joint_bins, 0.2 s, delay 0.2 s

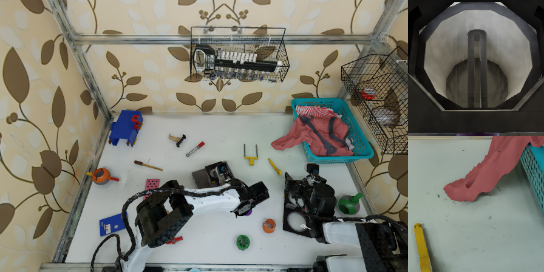R joints 4 77 8 52 4 1, 337 -296 92, 95 0 -30, -1 -100 -1, 94. L joints -62 118 83 -49 -44 -81, 294 1 66, 66 25 -71, 35 -94 1, 10. Camera -120 54 893, 63 2 -78, 1 -100 -2

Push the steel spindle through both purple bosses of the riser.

128 128 128 128 128 128 255 129 127 127 129 128 130 65
